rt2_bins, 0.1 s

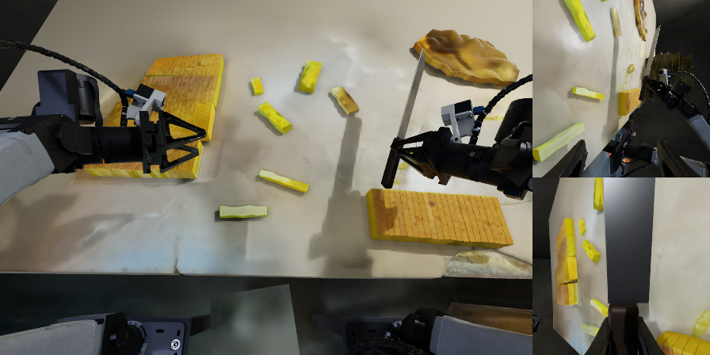R 345 -273 120, 59 53 -60, -16 -66 -74, 24. L 323 125 178, 28 -88 -39, -2 -41 91, 64. Camera 64 -7 557, 45 1 -89, 0 -100 -1

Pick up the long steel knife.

0 129 138 129 134 125 129 255 129 126 126 124 128 129 82
